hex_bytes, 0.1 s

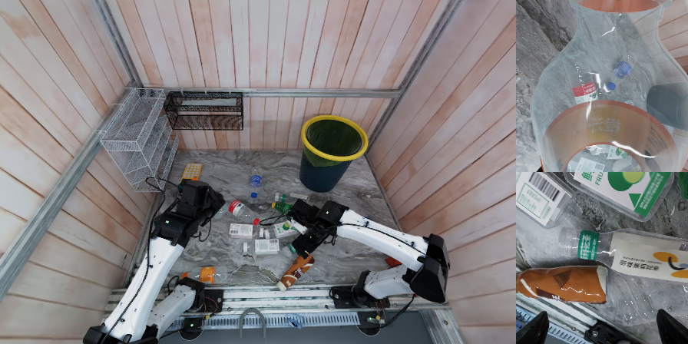R 191 765 268, -3 100 4, 75 0 66, 89. L -145 647 372, 18 71 69, 65 -61 46, 56. Camera 895, 1 78 62, 100 -1 0

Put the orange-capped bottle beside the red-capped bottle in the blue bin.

7B68B08197F07E695100D7D594688F74382D891D10
